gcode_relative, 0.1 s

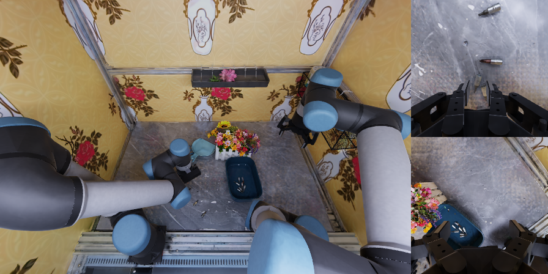R 329 -310 317, -1 -1 -100, -67 -74 1, 85. L 284 152 52, 0 0 -100, -54 84 0, 26. Camera -120 36 880, 64 2 -77, 1 -100 -2

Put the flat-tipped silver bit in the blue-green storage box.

T2 G91 G1 X0.2 Y0.0 Z-3.8 A0.0 B0.0 C0.0 S25.7
